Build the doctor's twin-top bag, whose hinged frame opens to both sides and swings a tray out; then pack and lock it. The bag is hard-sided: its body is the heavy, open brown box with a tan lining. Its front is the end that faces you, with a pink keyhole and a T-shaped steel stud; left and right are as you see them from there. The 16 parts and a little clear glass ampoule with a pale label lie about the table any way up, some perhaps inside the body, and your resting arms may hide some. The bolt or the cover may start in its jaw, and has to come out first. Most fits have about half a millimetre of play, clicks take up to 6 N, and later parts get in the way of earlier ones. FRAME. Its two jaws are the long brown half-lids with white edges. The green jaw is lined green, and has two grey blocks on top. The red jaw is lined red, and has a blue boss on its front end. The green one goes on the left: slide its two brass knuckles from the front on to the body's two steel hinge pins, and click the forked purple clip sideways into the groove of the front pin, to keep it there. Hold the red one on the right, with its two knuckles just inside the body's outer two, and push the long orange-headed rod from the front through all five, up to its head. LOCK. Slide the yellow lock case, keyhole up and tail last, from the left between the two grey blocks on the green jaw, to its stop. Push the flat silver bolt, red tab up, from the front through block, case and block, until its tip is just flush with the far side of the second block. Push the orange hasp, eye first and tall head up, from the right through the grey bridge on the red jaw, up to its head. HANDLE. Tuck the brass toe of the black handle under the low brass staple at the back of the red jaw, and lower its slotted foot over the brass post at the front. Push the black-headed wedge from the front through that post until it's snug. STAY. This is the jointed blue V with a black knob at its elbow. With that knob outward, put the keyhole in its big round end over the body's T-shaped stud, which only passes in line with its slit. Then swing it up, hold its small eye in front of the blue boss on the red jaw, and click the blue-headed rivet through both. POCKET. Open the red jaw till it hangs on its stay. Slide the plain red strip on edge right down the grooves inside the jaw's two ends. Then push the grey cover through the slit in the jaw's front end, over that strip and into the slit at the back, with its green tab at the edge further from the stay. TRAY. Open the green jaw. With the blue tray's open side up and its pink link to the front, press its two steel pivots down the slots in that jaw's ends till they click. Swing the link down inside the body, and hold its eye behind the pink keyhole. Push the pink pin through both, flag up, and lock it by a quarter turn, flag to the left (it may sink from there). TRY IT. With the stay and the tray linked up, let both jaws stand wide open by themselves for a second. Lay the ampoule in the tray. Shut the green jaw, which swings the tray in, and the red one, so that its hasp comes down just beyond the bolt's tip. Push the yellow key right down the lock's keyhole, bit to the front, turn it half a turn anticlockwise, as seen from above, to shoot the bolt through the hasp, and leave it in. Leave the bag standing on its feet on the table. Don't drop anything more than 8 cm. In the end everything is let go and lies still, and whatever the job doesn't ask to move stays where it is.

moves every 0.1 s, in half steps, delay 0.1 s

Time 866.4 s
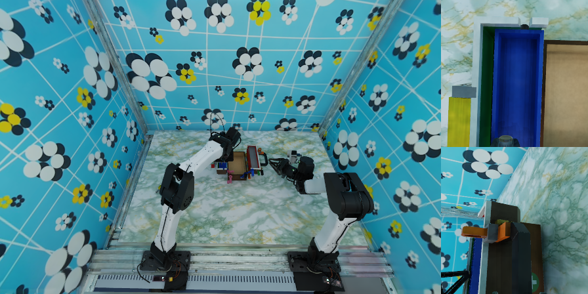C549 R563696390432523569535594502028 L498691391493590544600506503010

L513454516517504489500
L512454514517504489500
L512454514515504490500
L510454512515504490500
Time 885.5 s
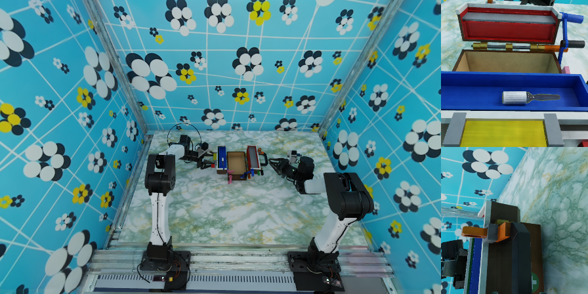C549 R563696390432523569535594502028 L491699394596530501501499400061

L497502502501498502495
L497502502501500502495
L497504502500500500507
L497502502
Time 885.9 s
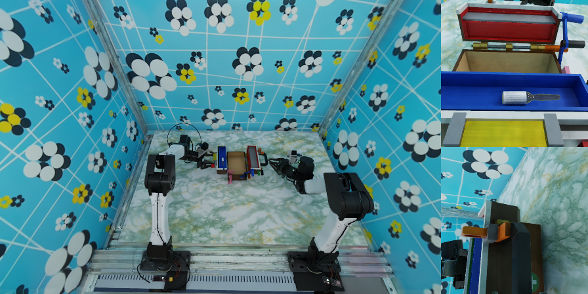C549 R563696390432523569535594502028 L491699394596530501501499400061

L498502504
L498502504
L498502504
L498502504
L498502504
L498502504
L498502504
L497502502
L497502502
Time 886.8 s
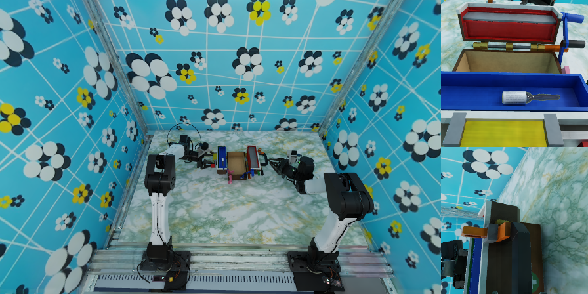C549 R563696390432523569535594502028 L491699394595530501501499400061

hold
hold
L501498502501500502508
L503494501
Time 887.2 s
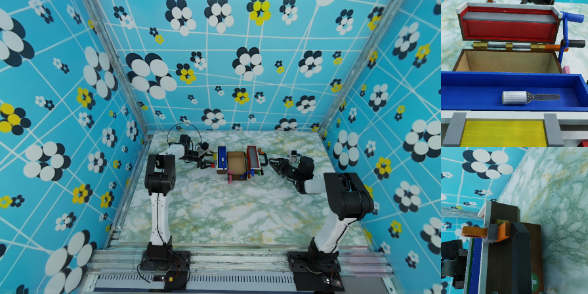C549 R563696390432523569535594502028 L491699394595530501501500400061

L506488501499500506500
L507484500500500507500
L513474501500500514500
L519468500501500516500
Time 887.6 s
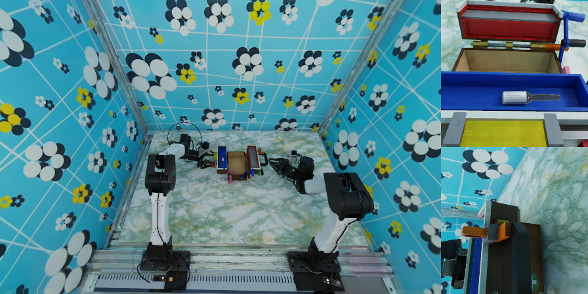C549 R563696390432523569535594502028 L492698394594533501501499400061

L529462500500498519500
L536458500500498519500
L543458500500500519500
L549458499499500517500
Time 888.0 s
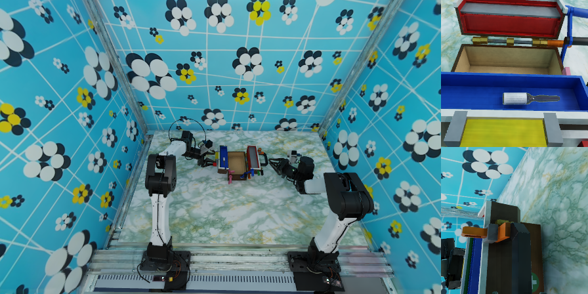C549 R563696390432523569535594502028 L493696395590543501502499400061

L557460499500500514500
L558466498498500516500
L553478497497498517500
L549488499498498518500
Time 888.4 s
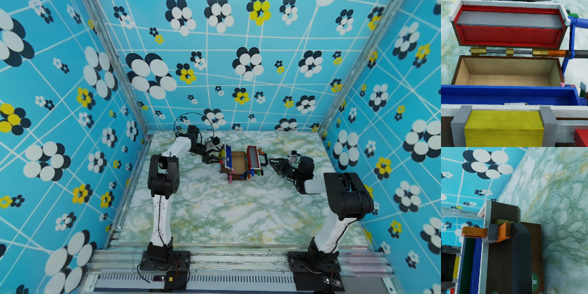C549 R563696390432523569535594502028 L500691395585552501501500400061

L552492499499498517500
L557496499498498516500
L547500498498498511500
L532508501497498509500
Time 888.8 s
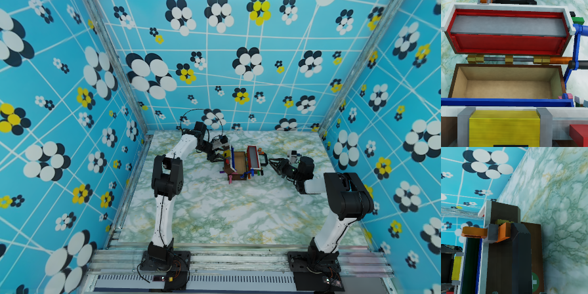C549 R563696390432524569535594502028 L506689395581559501500501400061

L523512502496498508500
L525514502496498508500
L525514502496498505500
L527516501496498505500
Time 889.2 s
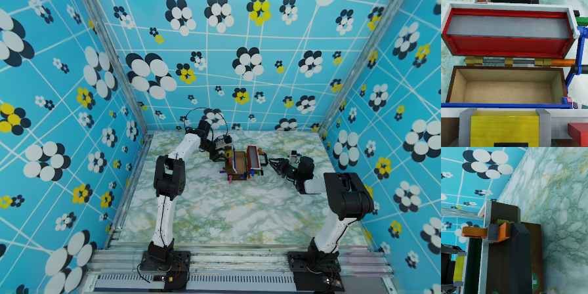C549 R563696390432524569535594502028 L508689395577563501501501400061

L528518503496498505500
L528518503496498505500
L525520502495498503500
L521520503
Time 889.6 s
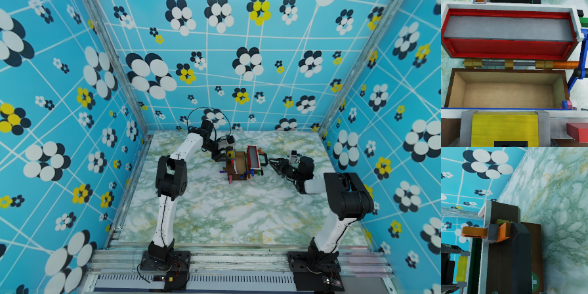C549 R563696390432524569535594502028 L510690395575566502501502400061

L518518502
L516518502
L516518502
L514518503
L514518503
L514518503
L514518503
L514518503
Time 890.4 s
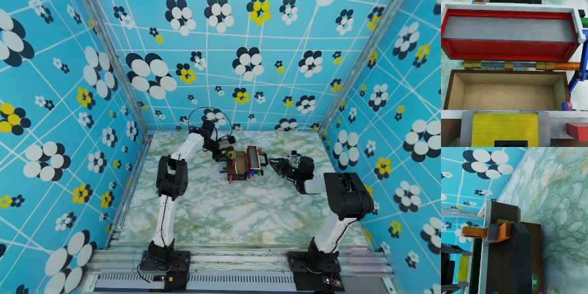C549 R563696390432524569535594502028 L511690395575567502501502400061

L513516501
L508516502
L498512501
L494510502
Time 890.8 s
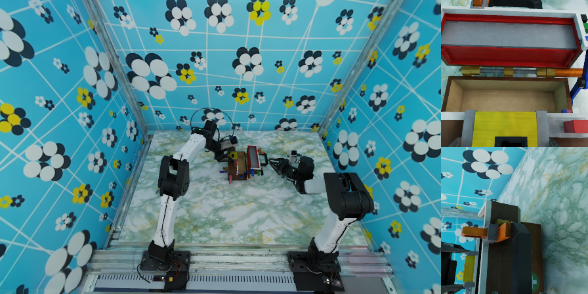C549 R563696390432524569535594502028 L514691395575566501501501400061

L493510500
L493510500
L494510502
L493510500
L493510500
L493510500
L493510500
L493510500
L493510500
L493510500
L496510501
L497508499
L497508499
L497508499
L497504499498500501514
L498500501500500500510
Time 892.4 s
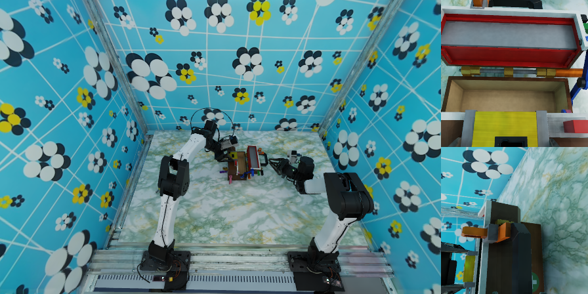C549 R563696390432524569535594502028 L514691395575566501501501400064

L498498501500500500505
L498496501
L498494501
L496496501
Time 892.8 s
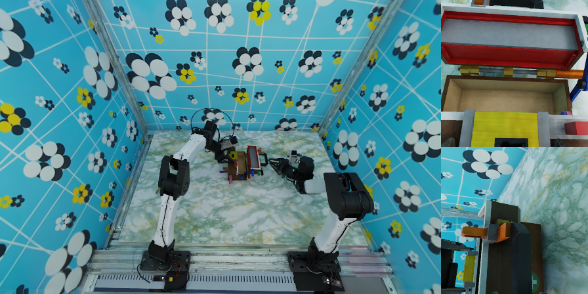C549 R563696390432524569535594502028 L514691395575566501502499400072

L496496501506504501500
L496496501506504501500
L496496501506504501500
L496496501
L496496501
L496496501
L496496501
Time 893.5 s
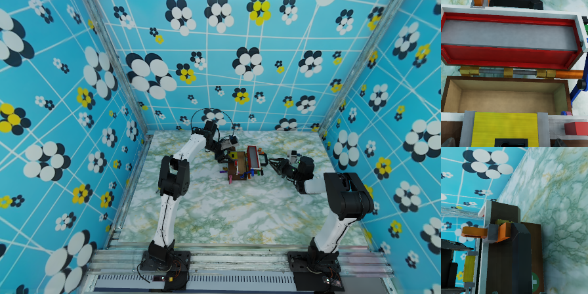C549 R563696390432524569535594502028 L514691395576565501502499400072

L496496501
L497496499
L497496502
L497496502
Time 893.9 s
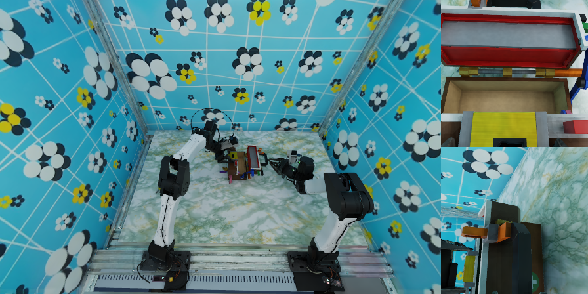C549 R563696390432524569535594502028 L514691394575566500500501400072

L497496502
hold
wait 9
L488490500
R501500502 L476482504500498500500
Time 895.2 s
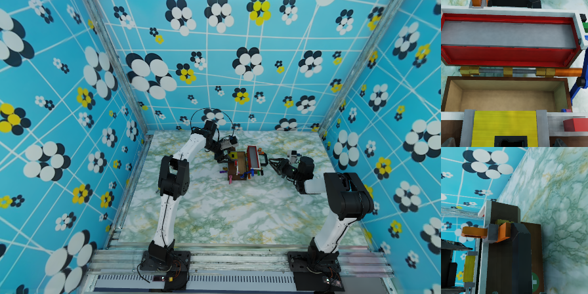C549 R563696390432524569535594502028 L513691395575566501500501400072

R498502504 L466462503
R496502505 L462442501501498502500
R493502507 L444454498495492511500
R492504510 L428476497490484521500
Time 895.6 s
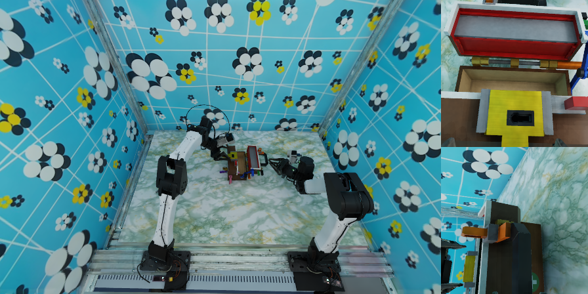C549 R563696390432524569535594502028 L508687397575566503503500400072

R495502511 L440496492487484520500
R492500513 L434516491486482526500
R490498514 L432520492487478528500
R490500514 L438518493489480527500
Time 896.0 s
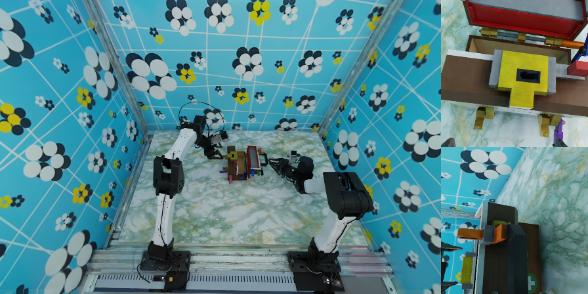C549 R562697391432524569535594502028 L498687397568573504512494401072

R490500514 L427522491488476529500
R490500514 L419524486486476530500
R490498514 L427520483487478528500
R490498514 L421518482488476529500
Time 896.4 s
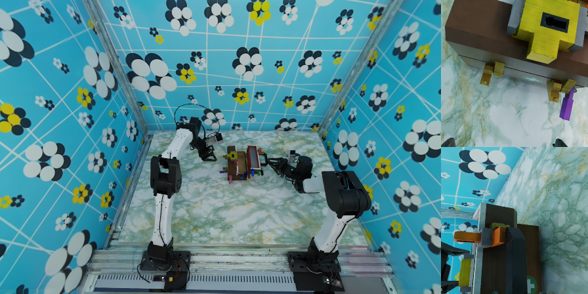C549 R561697392432524569535594502028 L486694397556582505525489404072

R490498514 L417518480486476530500
R490498514 L426514479488478529500
R487498513 L420514476488478529500
R488496515 L415516469486476533500
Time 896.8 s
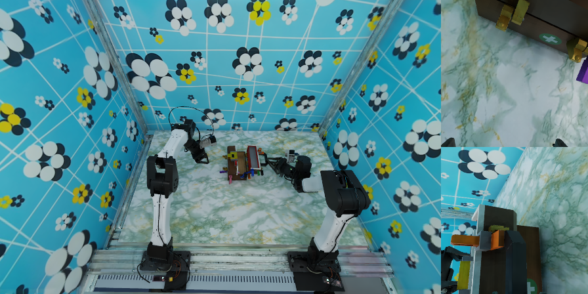C549 R561698392432524569535594501028 L477698396546588505535486407072

R490496514 L423512469486478530500
R490498514 L417510468486478530500
R490498514 L414510463486478533500
R489500512 L420508462486480530500
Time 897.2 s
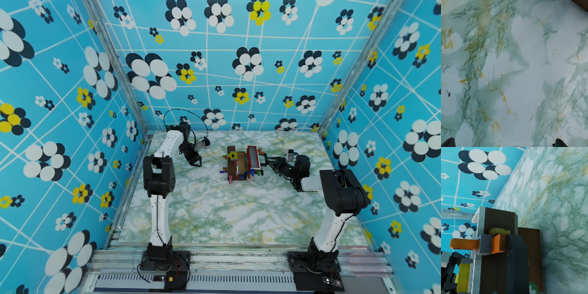C549 R560698393432524569535594502028 L465702393534594502547485413072

R490498514 L418506458485480532494
R488498515 L415504455486478533494
R488496515 L420502454485480532488
R487498513 L416500448484480534488
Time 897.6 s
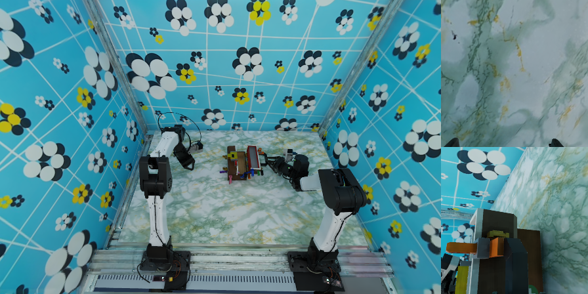C549 R559698394432524569535594502028 L453705388521598498558486419064

R489498512 L414498446484480534488
R490498514 L421498445483482533488
R490498514 L417494442484480534488
R488498515 L414494439483480535488
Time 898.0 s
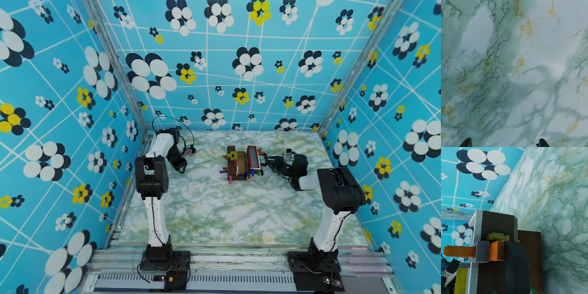C549 R558699395432524569535594502028 L441707383508599492567488427046

R490500514 L421492437483482535488
R489500512 L422488436481484534490
R489498512 L429486439483486533495
R489496512 L434484440484486530500
